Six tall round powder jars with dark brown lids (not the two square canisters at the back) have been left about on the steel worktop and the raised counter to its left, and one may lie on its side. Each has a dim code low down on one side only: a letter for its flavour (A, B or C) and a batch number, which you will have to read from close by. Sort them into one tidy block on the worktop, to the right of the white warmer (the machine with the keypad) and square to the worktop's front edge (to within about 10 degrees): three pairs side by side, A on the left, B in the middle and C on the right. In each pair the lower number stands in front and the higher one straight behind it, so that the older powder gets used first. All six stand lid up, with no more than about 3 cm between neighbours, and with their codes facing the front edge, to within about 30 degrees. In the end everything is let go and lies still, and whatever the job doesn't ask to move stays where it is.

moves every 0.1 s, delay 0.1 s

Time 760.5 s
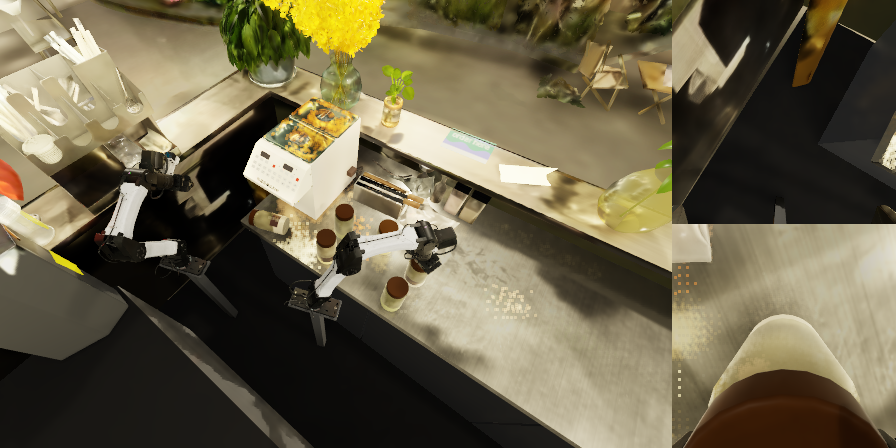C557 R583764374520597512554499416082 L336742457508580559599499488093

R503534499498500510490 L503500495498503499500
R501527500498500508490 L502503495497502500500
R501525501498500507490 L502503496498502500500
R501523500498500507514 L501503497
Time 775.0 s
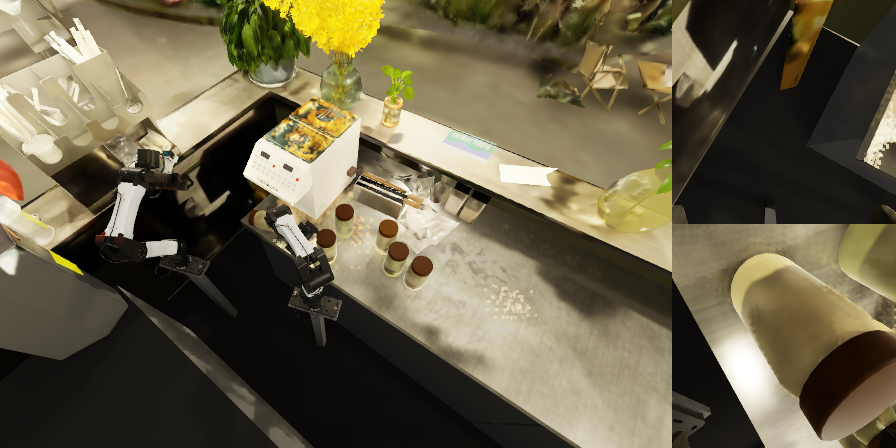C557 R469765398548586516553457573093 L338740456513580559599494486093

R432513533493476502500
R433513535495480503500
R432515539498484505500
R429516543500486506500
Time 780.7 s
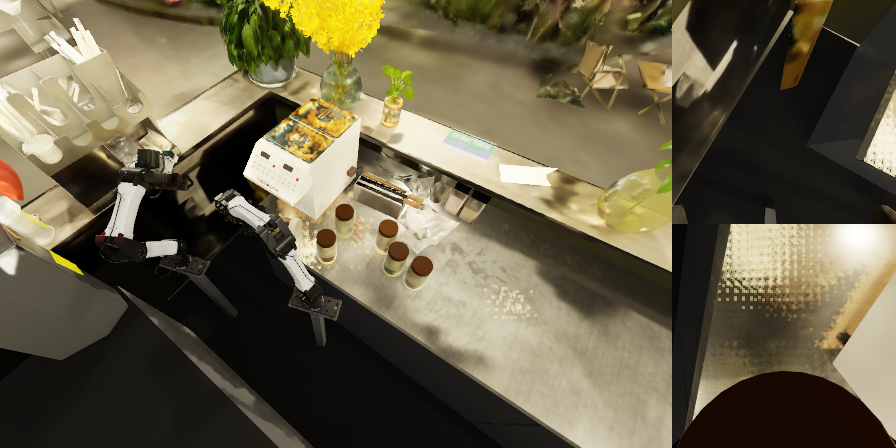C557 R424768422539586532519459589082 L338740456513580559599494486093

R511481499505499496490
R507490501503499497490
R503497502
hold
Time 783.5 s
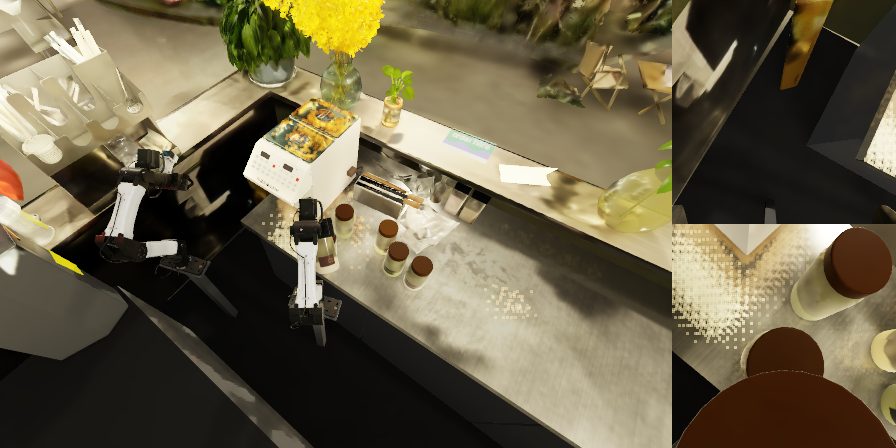C557 R490739394520580557598480494082 L338740456513580559599494487093

R582471513543536496490
R588470511542533489490
R589467505540527482490
R590463500538522475490
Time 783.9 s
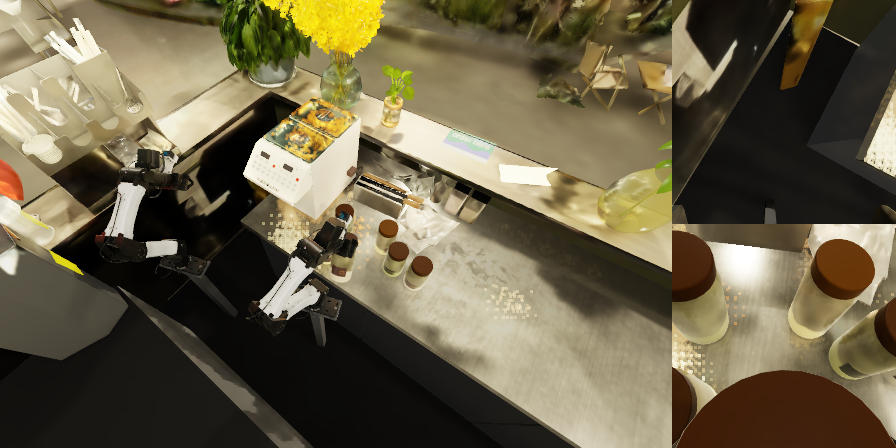C557 R516744385553565554578486439082 L338740456513580559599494487093

R588460494534515470490
R587457488530510465490
R583457482526504462490
R580459478522499460490
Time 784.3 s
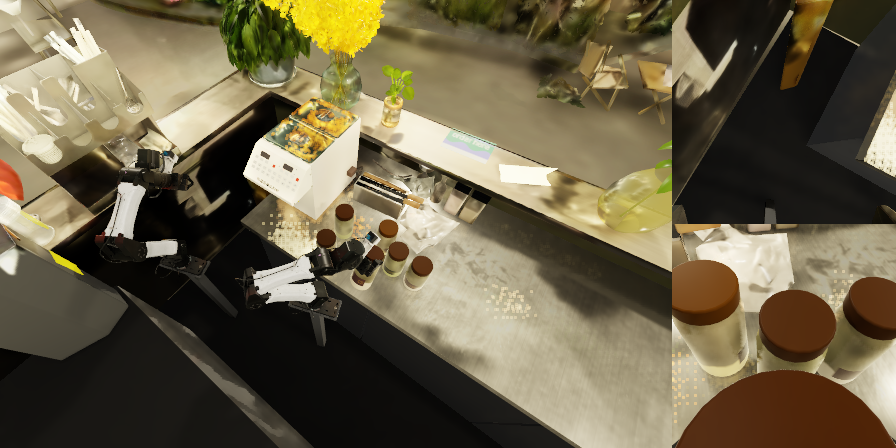C557 R541752373576550543553492415082 L338740456513580559599494487093

R574466472518494459490
R570470466514491458490
R561477464511489460490
R553481462509488461490
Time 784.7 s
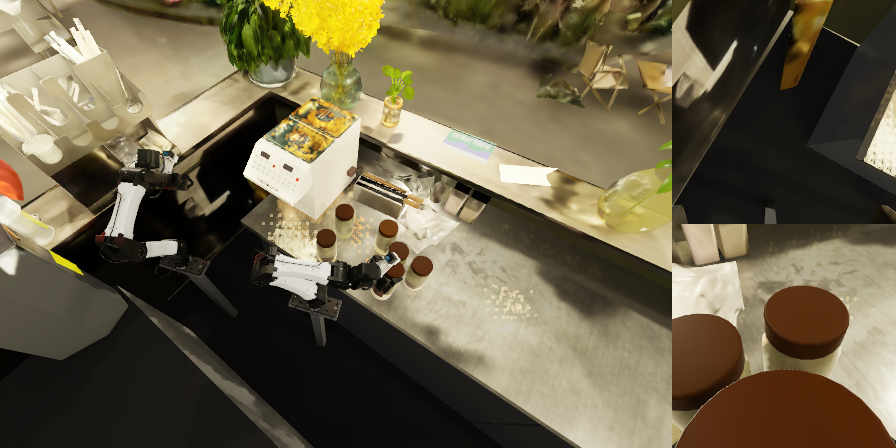C557 R558760362583538541545498411082 L338740456513580559599494487093

R542482468507488465490
R532484474505488470490
R520475486503488472490
R511462501500487473490
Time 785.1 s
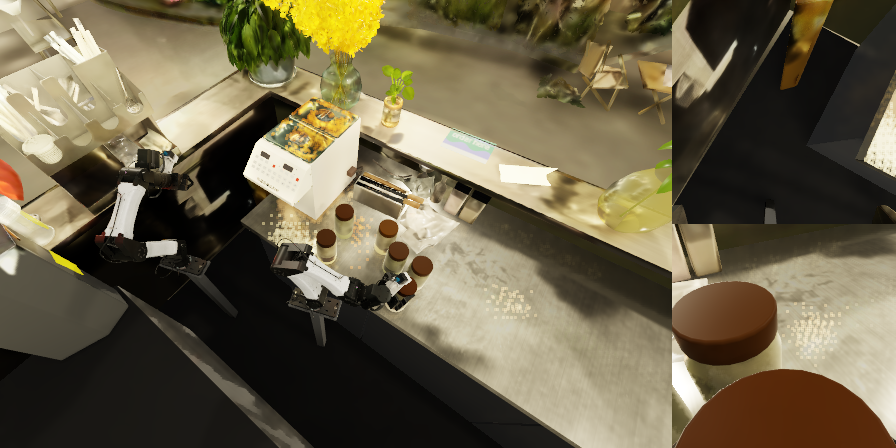C557 R568769349587528541542502409082 L338740456513580559599494487093

R503455511498487475490
R501458515498487479490
R501462513499488481490
R501465513499489483490
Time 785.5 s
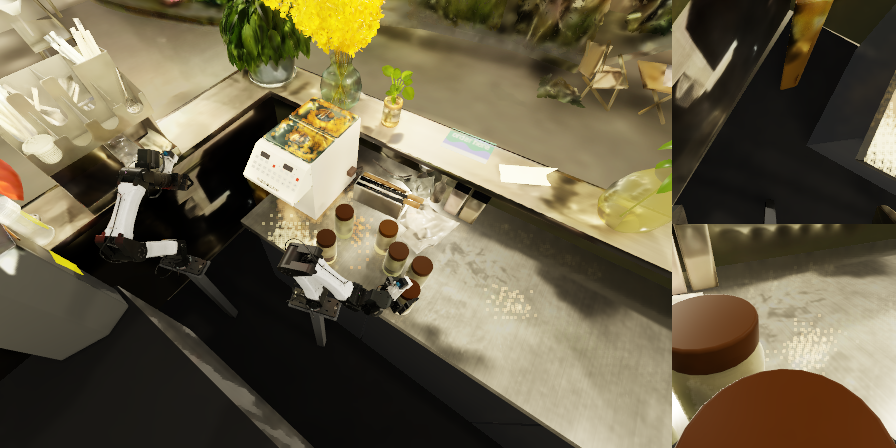C557 R569766349588522543544498410082 L338740456513580559599494487093

R501467511499490484490
R501471510498491485490
R501474507497493487490
R502477505497495488490
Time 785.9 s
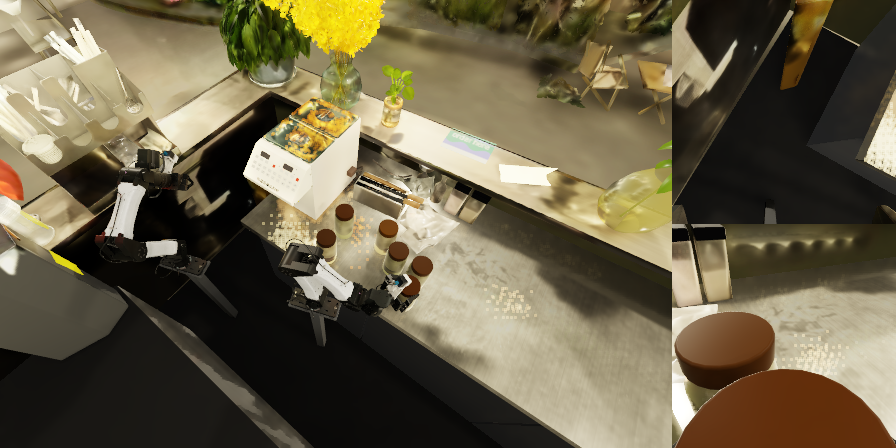C557 R569763352586516549550497413082 L338740456513580559599494487093

R502480502497497490490
R503483500497499492490
R503488498498501494490
R503492497498501496490
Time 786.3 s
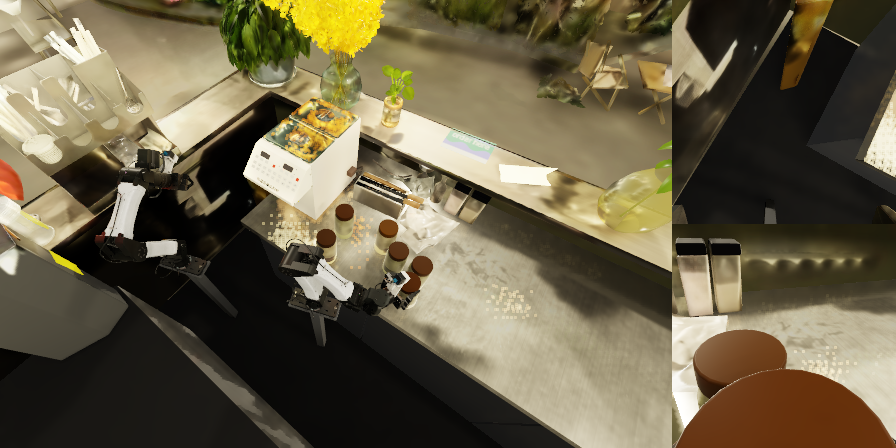C557 R569759353585511552553492415082 L338740456513580559599494487093

R502495497
R502498498
R501501498
R501502498
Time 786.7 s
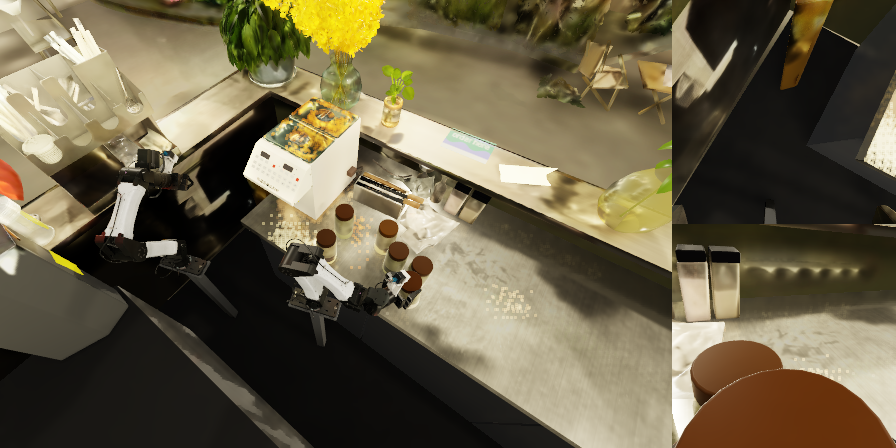C557 R569757353585509552553490415082 L338740456513580559599494487093

R501502498
R500502498
R500502498
R500502498
R500502499
R500502499
R500502499
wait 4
R501510505501499504490
R502519510503497507490
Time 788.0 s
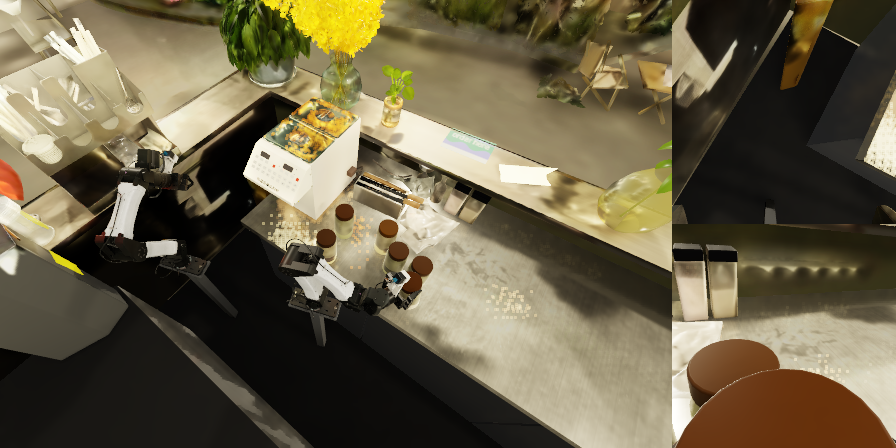C557 R569758352585510551552491415082 L338740456513580559599494487093

R503529511504496510490
R503536511505496512490
R502531509504497511490
R501524508504497509490
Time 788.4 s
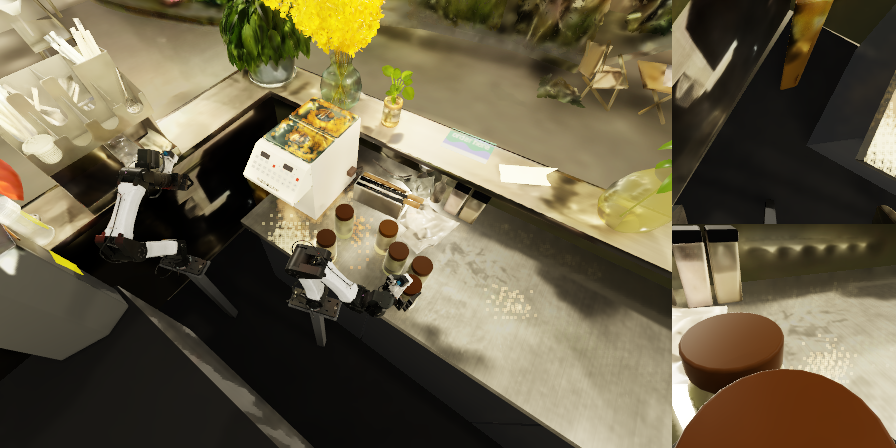C557 R571768353583518553554500416082 L338740456513580559599494487093

R500515507503497506490
R500511506502497504490
R499514506503498505490
R498516506503498506490
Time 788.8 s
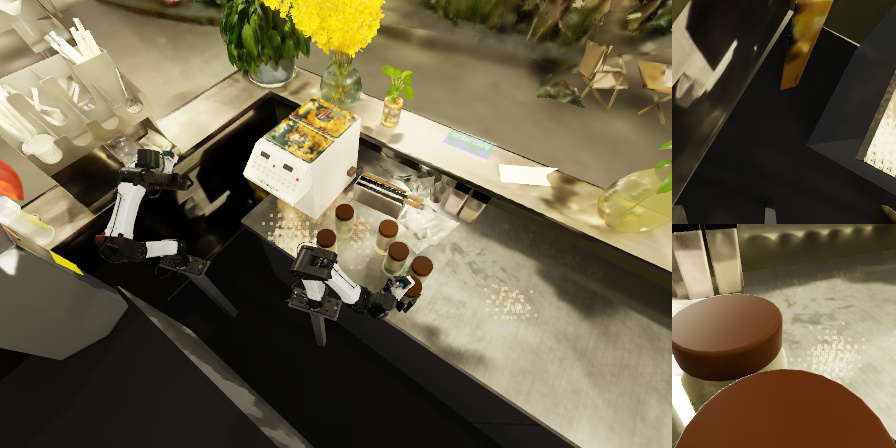C557 R572769353583519553554501416082 L338740456513580559599494487093

R497516506503498507514
R496516507503498507513
R496516507503498507511
R494520507503498508500
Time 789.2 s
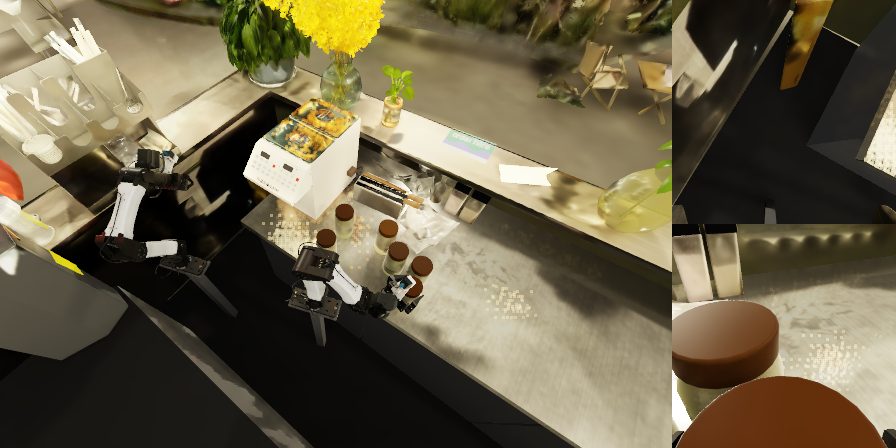C557 R573768353583517553554500416093 L338740456513580559599494487093

R493522507504498509500
R493522507504498510500
R488517502503501509500
R483511496502504508500
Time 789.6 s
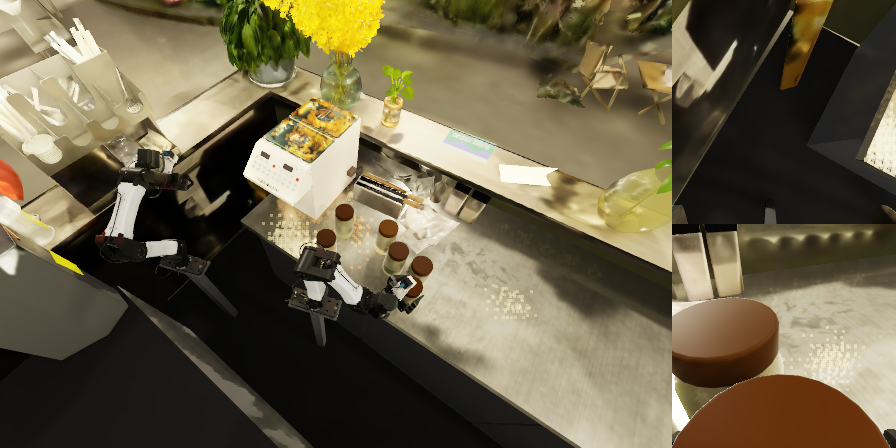C557 R573770354582519554555502416093 L338740456513580559599494487093

R480497492500506502500
R482481490498507496500
R483479488498507496500
R484481489500506499500
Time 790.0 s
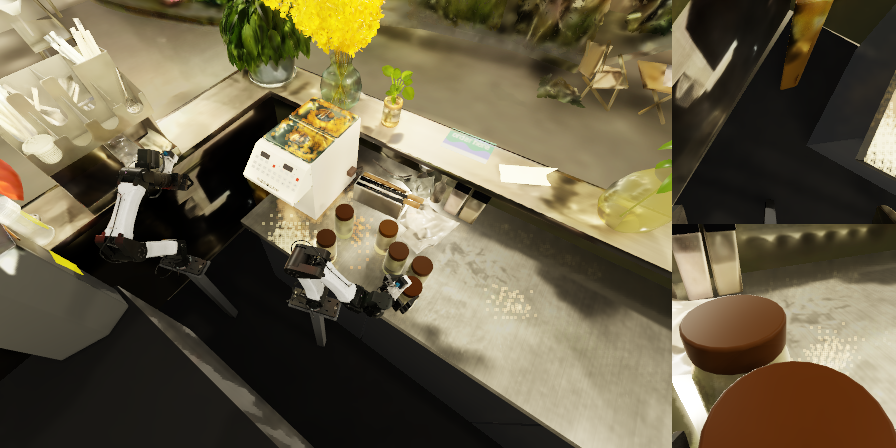C557 R568765353585517550551499414093 L338740456513580559599494487093

R485492498505504511500
R486501509511501522500
R488500534516497533500
R487498555521494542500
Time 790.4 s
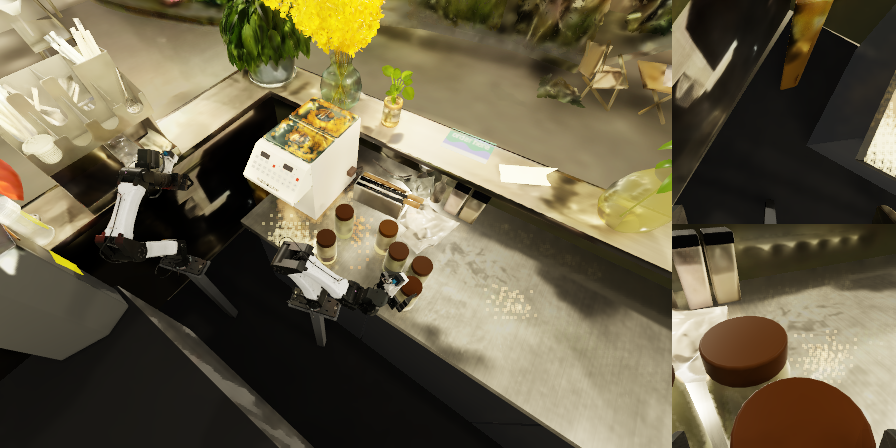C557 R565759355583522551551507414093 L338740456513580559599494487093

R480501568521496550500
R473506565518500556500
R464511560511505559500
R458512556505509560500
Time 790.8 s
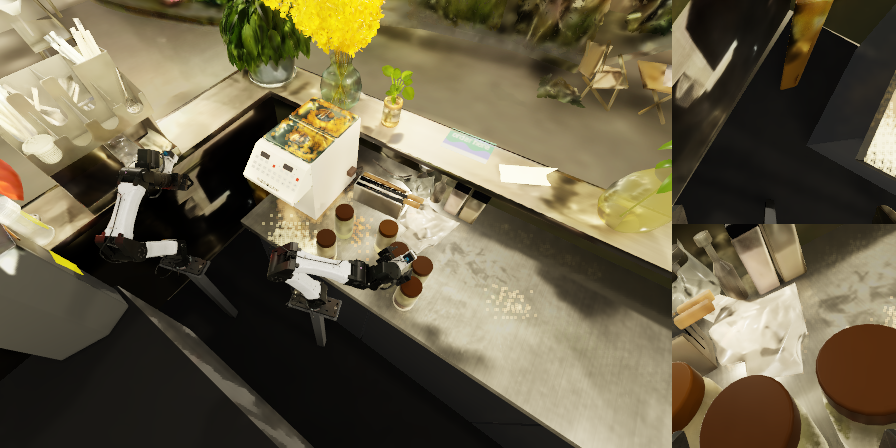C557 R561751381562542566552542425093 L338740456513580559599494487093

R452515549497512557500
R449517543491514553500
R444517537484516547500
R441515535479517542500
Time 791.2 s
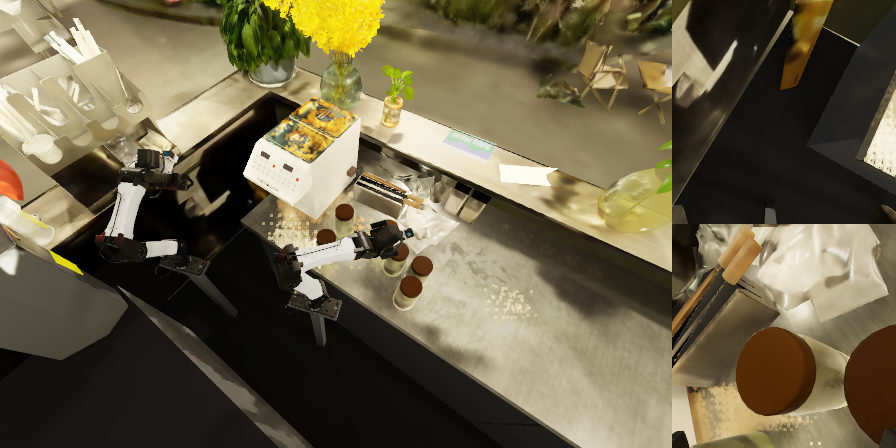C557 R547750403536568564528558423093 L338740456513580559599494487094

R438513533474518534500
R438511530471519527500
R438511527469519517500
R440509525469519509500
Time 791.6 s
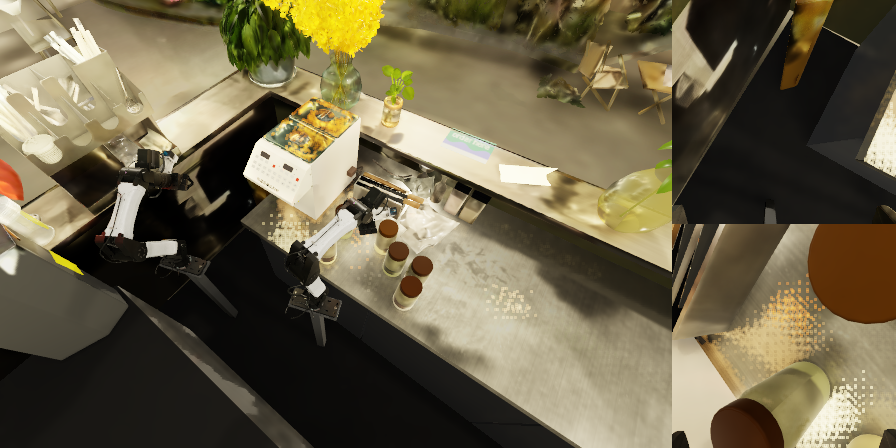C557 R525750423517587546511545411093 L338740456513580559599494487094

R447508520473517501500
R456506516477516495500
R472505506483513493500
R483502501488510493500
